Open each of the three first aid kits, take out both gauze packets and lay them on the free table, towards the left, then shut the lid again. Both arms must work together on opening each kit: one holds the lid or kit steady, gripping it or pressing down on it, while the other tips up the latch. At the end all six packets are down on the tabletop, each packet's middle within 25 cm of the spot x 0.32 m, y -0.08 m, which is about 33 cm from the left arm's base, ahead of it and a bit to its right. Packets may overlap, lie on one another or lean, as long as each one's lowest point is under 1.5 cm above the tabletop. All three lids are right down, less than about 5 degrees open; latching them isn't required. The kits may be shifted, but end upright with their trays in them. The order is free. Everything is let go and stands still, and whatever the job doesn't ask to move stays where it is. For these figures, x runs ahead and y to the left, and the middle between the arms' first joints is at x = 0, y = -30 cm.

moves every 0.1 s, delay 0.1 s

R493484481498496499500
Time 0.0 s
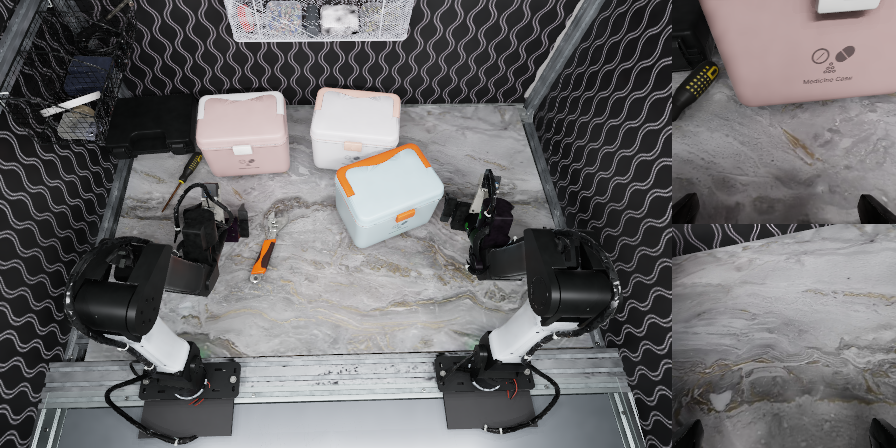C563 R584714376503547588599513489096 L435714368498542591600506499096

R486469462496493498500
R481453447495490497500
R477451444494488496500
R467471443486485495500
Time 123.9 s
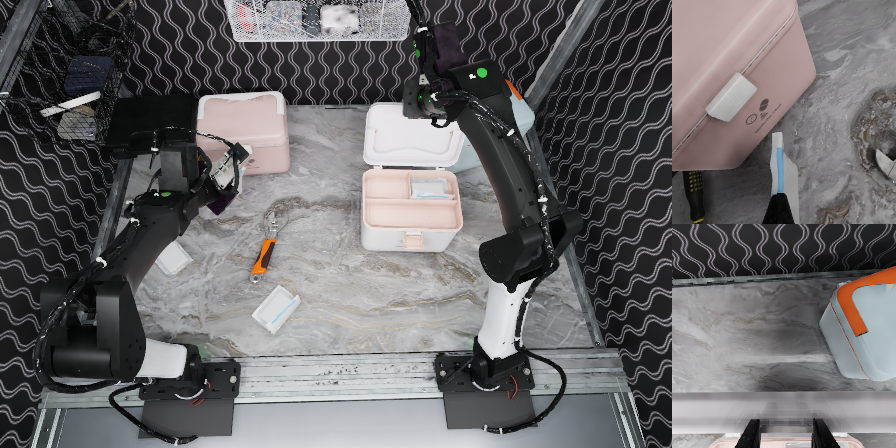C563 R545655395501578562600501497030 L442692373523566571571538441001

L497529504510490504500
L508532500509494503500
L514528499505495498500
L513534494499495492500
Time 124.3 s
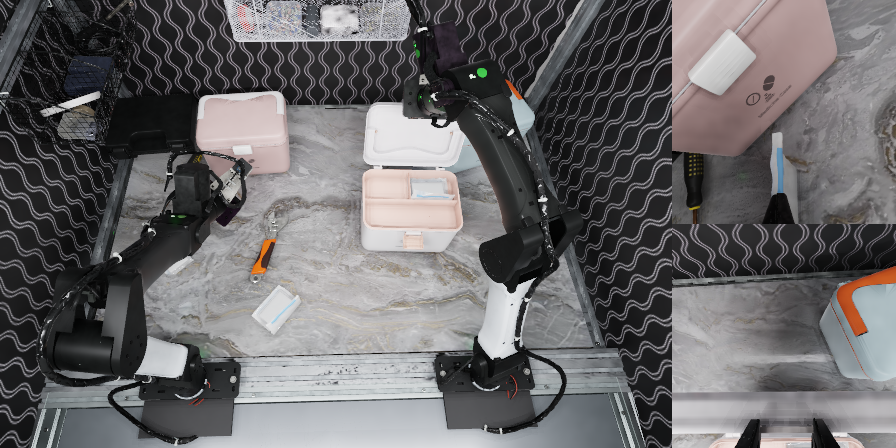C563 R545655395501578562600501497030 L442701373515561578574546450001

L509540490492494489500
L508540488490495487500
L509524495493496484500
L510517498495497482500
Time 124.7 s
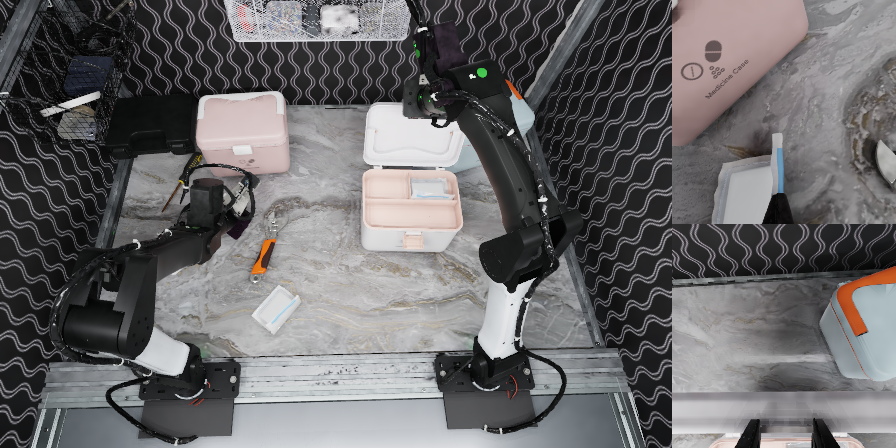C563 R545655395501578562600501497030 L446714369518567572579534449001

L507510499497498486500
L504506499498498491500
L501505498499499495538
L499505498499499497538
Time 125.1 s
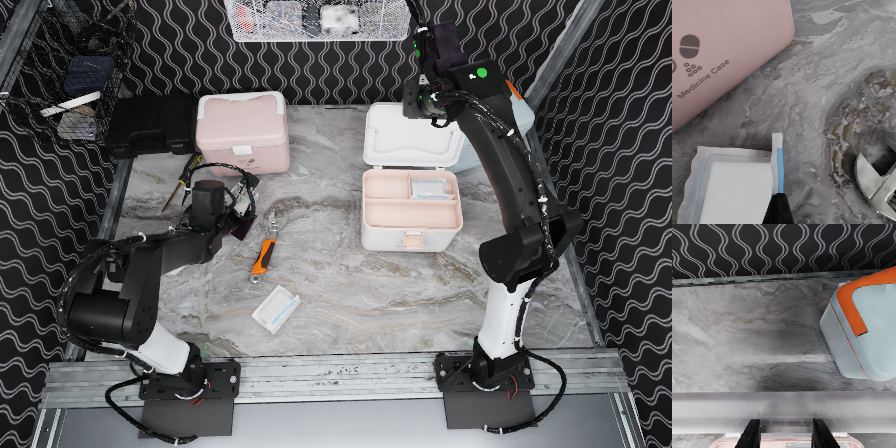C563 R545655395501578562600501497030 L449716370525566571582524448009

L498505498499499498521
L497504499
L497504499
L496505499
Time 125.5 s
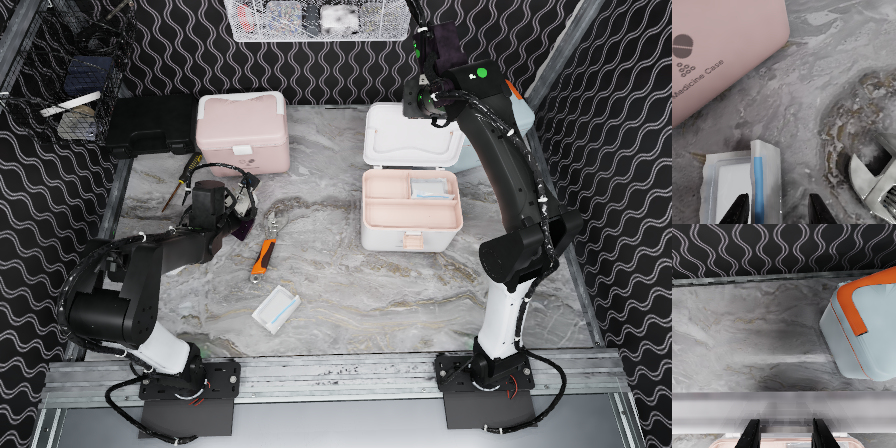C563 R545655395501578562600501497030 L450716369527566570582522448038

L496504499
L496504499
L495483495498498497500
L495463492497498495500
L498443491497498492500
L502431493498498491500
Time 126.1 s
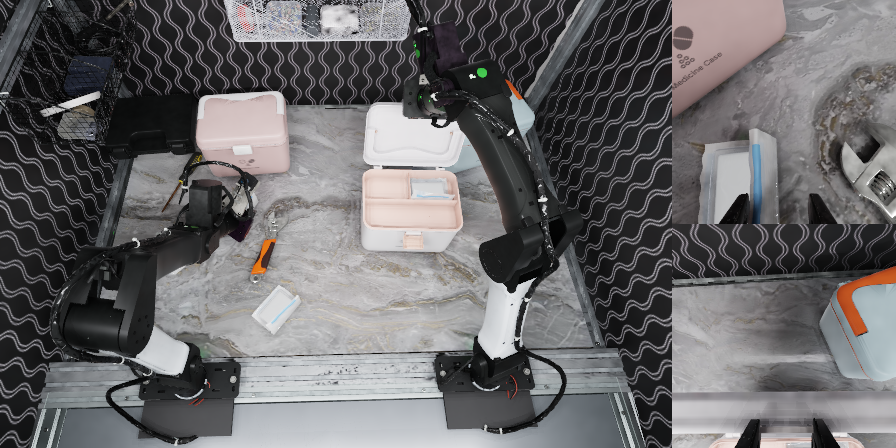C563 R545655395501578562600501497030 L449712367528568568583519447038

L523446491495508491500
L542467487492517492500
L562482486492526493500
L576487487494531493500
